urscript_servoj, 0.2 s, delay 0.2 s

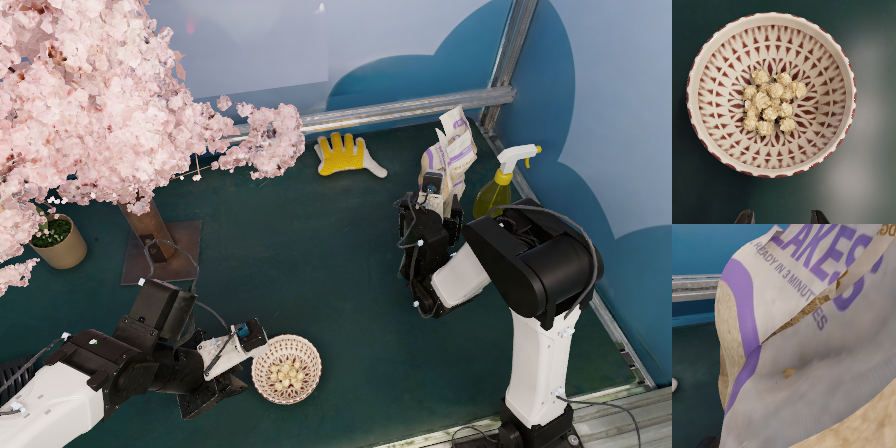R joints 15 111 35 67 45 0, 438 -310 106, 85 -51 -12, -49 -86 11, 66. L joints -36 68 42 -40 23 38, 173 98 103, 7 -54 -84, -98 -18 4, 28. Camera -98 11 807, 59 -14 -80, -22 -98 1
servoj([0.2656, 1.9350, 0.6040, 1.1741, 0.7835, -0.0026]) # right
rq_move(73) # right
servoj([-0.6326, 1.1925, 0.7346, -0.6941, 0.4084, 0.6615]) # left
rq_move(178) # left

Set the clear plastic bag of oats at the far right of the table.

servoj([0.1571, 2.1343, 0.7388, 1.3432, 0.6756, 0.0608]) # right
rq_move(186) # right
servoj([-0.6388, 1.1955, 0.7529, -0.6946, 0.3819, 0.6571]) # left
